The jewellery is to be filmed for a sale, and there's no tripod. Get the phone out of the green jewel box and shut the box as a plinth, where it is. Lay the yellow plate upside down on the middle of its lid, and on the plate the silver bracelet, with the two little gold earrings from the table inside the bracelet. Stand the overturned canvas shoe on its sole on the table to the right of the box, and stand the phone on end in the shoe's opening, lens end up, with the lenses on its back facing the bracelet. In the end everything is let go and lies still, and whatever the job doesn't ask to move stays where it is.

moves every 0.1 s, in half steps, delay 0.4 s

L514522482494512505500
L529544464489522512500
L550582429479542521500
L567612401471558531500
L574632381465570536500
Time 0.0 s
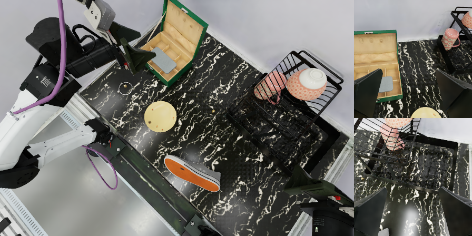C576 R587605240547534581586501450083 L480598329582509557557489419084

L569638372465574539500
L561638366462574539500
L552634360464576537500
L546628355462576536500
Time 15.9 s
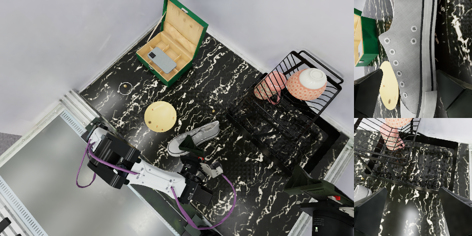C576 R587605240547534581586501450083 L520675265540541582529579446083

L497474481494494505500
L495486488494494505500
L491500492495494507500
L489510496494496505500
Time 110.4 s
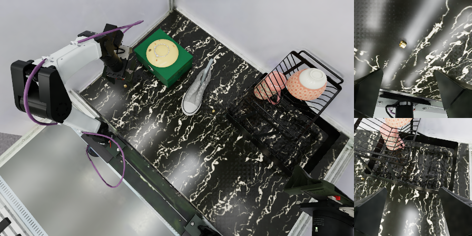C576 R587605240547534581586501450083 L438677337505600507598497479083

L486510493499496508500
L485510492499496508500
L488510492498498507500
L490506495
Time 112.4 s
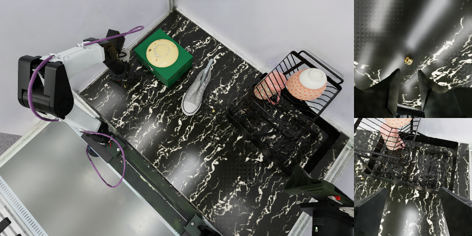C576 R587605240547534581586501450083 L436685339501600510598500482028

L497512500497502500500
L497508500
L499506501
hold
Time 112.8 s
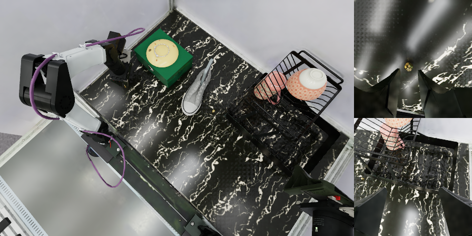C576 R587605240547534581586501450083 L436688339501599510598500482028

hold
hold
L500500503500502500472
L500498503501502499472
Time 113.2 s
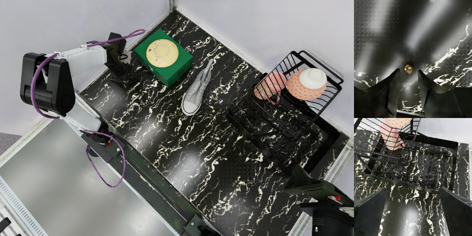C576 R587605240547534581586501450083 L436689339501600509598501482028

L503498503501502499483
L503498503501500499490
L501498501501500499490
L501498501501500499490
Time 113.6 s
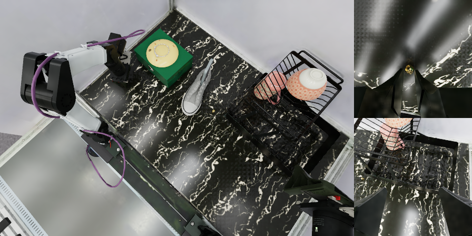C576 R587605240547534581586501450083 L436689339501600508598501482011

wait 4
L500482500
L500466500
L513434512499504499490
L530402527499508499490
L557378549502516496490
L575376551499524496490
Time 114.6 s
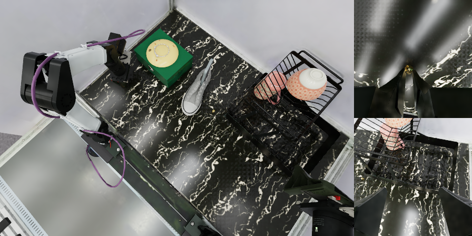C576 R587605240547534581586501450083 L436689339501600509598501481011

L591390540493534498490
L593406530490538501490
L591418524490538501490
L591420524494538500490
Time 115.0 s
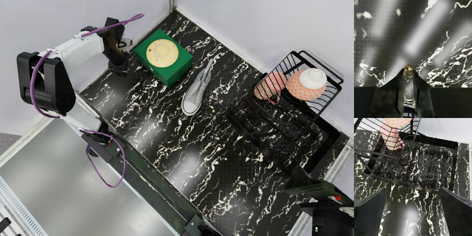C576 R587605240547534581586501450083 L442671350504599516597500477011

L602436530501538499490
L614452535504542496490
L624498532500544500490
L626534530496546504490
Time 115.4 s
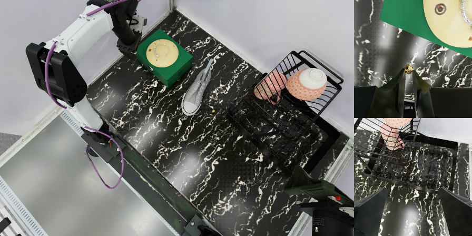C576 R587605240547534581586501450083 L457656361509598519592499460011

L586560512493532507490
L547566496490520506490
L514548485493510504490
L510530494
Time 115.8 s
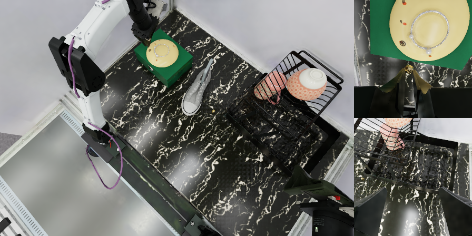C576 R587605240547534581586501450083 L476651371515596523582501442011

L510520499
L510506499
L510496502503502495490
L509492498
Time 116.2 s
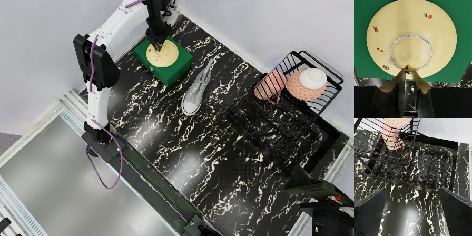C576 R587605240547534581586501450083 L481661370513598516576501436011

L509492498
L509492495
L507492493
L506494495
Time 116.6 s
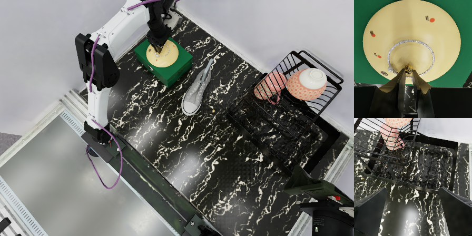C576 R587605240547534581586501450083 L482663370513598516576501435011

L504492496
L504494496
L502494496
L500494497
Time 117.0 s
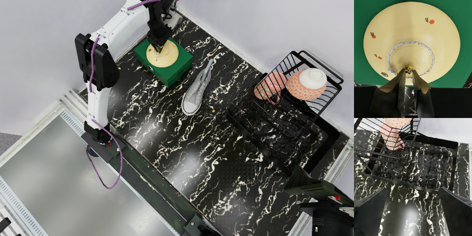C576 R587605240547534581586501450083 L482663370513598517576501435011

L499494499
L499494501
L499494501
L499494501
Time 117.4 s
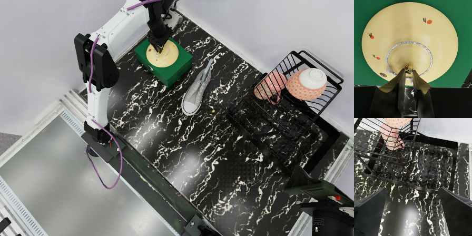C576 R587605240547534581586501450083 L482663370515598516576499435011

L499494501
L499494501
L499496501
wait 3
L499498501501500501515
L499498501501500501515
L499498501501500501514
hold
hold
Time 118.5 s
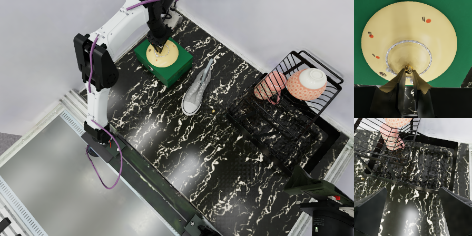C576 R587605240547534581586501450083 L482662370515597516576499435011

hold
hold
hold
hold
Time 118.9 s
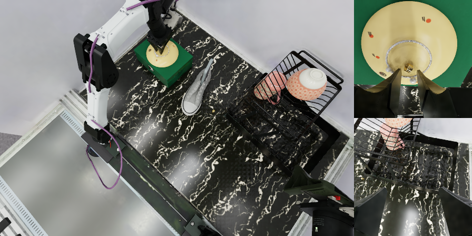C576 R587605240547534581586501450083 L482662370515597517576500435024

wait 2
L499486499
L499472499
L509450484503502500500
L520442466501504501500
L551456425501512504500
L582468390503518503500
L599496364503520503500
L602520356503518503500
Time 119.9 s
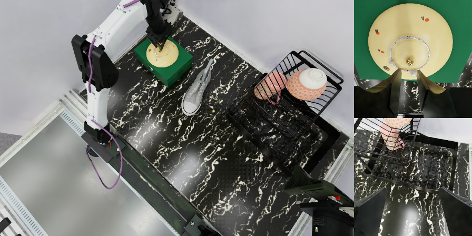C576 R587605240547534581586501450083 L483655370516597520576501434024

L597542366504514499500
L595554381507510496500
L598556387512508489500
L607550392515508481500
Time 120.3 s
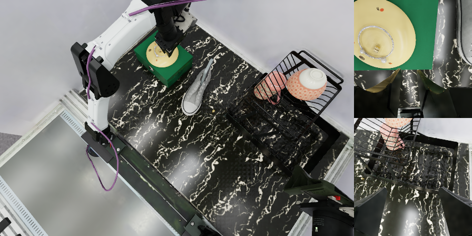C576 R587605240547534581586501450083 L497649350518596520565504424024

L620550397517506471500
L628552403519506464500
L637562413520502459500
L641570418517500456500
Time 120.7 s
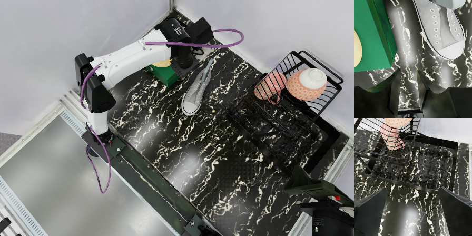C576 R587605240547534581586501450083 L510655329520596521556506417024

L634576434513498454500
L628584448511496455500
L595588477508492469500
L568592501504492480500
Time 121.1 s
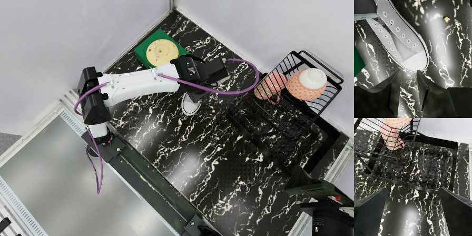C576 R587605240547534581586501450083 L527662311536590526550505413024

L542582511502492490500
L525570513502492496500
L515558508500494500500
L508556506500494503500
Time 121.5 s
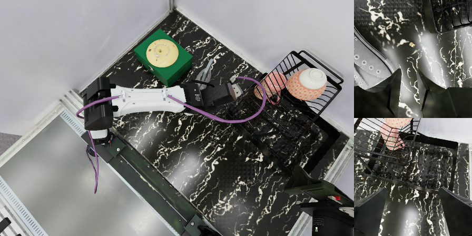C576 R587605240547534581586501450083 L541669304551581529549500413024

L502556506498494504500
L502556506498494504500
L501556507498496504500
L500556506500496506500
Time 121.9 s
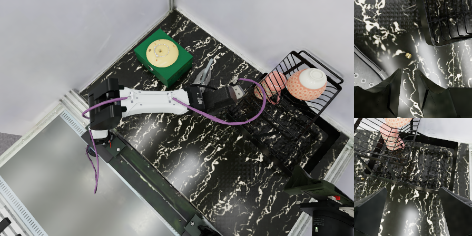C576 R587605240547534581586501450083 L544671304554579530550499413024

L497552503500496506500
L496536501
L500512503
L504494502
